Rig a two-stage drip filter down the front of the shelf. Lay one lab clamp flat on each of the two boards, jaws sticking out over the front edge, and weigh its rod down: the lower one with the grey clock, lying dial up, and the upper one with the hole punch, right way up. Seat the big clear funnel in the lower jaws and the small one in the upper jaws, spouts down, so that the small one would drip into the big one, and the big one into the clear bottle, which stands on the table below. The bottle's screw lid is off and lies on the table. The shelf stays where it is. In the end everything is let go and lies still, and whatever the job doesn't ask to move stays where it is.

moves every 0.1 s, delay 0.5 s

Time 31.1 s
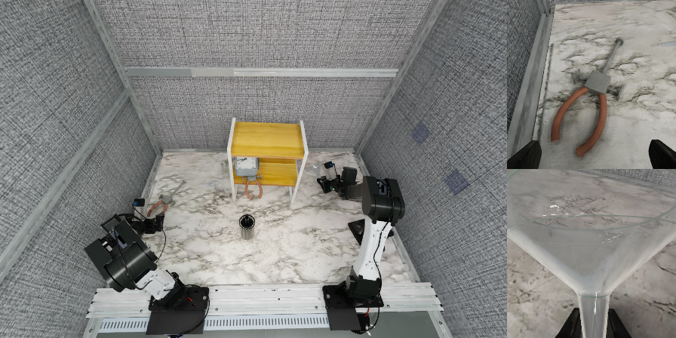C550 R588718418461555574589502545022 L396703362506550586600499493091

R495468476510518501490
R495480470511523502490
R498485472513526502490
R503480474513527502490
R507474475514527501490
R510472486514522501490
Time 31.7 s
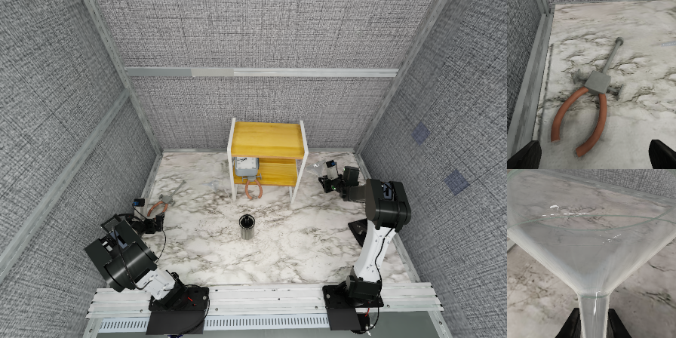C550 R587710413466553577592501540022 L396703362506550586600499493091

R511478483510520501490
R511486477507519502490
R508491472504517502490
R507495469501516502490
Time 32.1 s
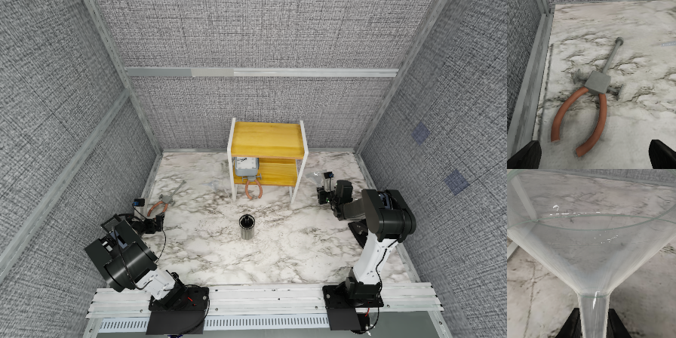C550 R583711398482552584598500522022 L396703362506550586600499493091

R508497467500515502490
R509501462497515502490
R509504472497513501490
R509508473495512501490
